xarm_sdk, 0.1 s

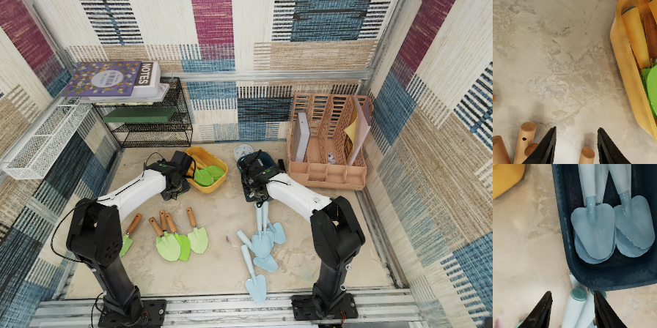R 370 -101 108, 41 7 -91, 23 -97 3, 41. L 397 217 101, 39 26 -88, 52 -86 -3, 41. Camera -120 -60 882, 64 -1 -77, -3 -100 -1
right.set_servo_cartesian([369.8, -101.4, 107.9, 178.4, -24.7, 13.9])
right.set_gripper_position(377)
left.set_servo_cartesian([396.8, 217.3, 101.3, -178.1, -27.7, 30.2])
left.set_gripper_position(380)

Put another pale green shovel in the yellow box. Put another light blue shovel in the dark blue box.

right.set_servo_cartesian([288.1, -119.8, 104.9, 177.5, -25.1, 2.9])
right.set_gripper_position(414)
left.set_servo_cartesian([320.9, 246.5, 104.5, -179.1, -30.6, 33.6])
left.set_gripper_position(414)
